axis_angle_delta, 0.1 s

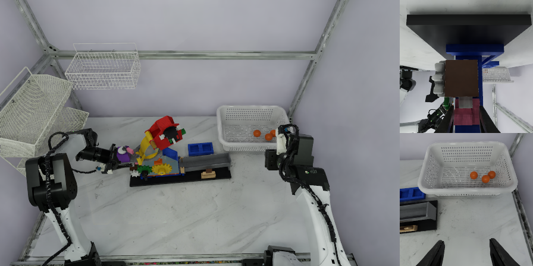R 326 -326 248, 75 0 -66, 0 -100 0, 53. L 385 237 110, 7 -84 -54, 100 8 0, 28. Camera -120 -41 891, 65 -2 -76, -2 -100 1

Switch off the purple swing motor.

right position: 0.0 0.0 0.0; gripper: 5.4
left position: -0.2 0.6 -0.1; rotation: -0.95 0.14 0.27 0.8; gripper: 2.8
